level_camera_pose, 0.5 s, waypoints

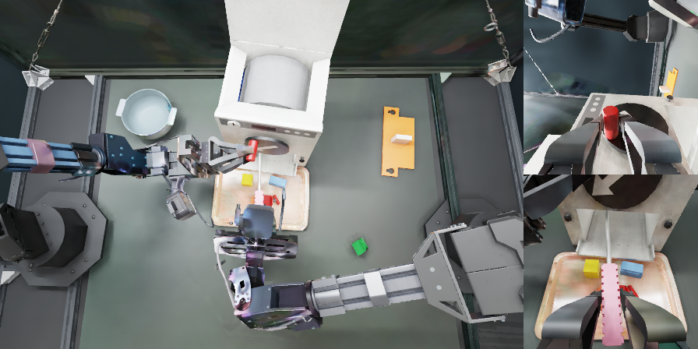R -15 617 66, 5 64 77, 100 0 -6, 18. L -31 521 157, 99 -15 3, 15 99 0, 16. Camera 703, -1 98 22, 100 1 0
R496654266505564577600500494018 L492630289599485503515599500016

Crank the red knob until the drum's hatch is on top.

R496654266504564577600500495000 L494629289598482503518598502000
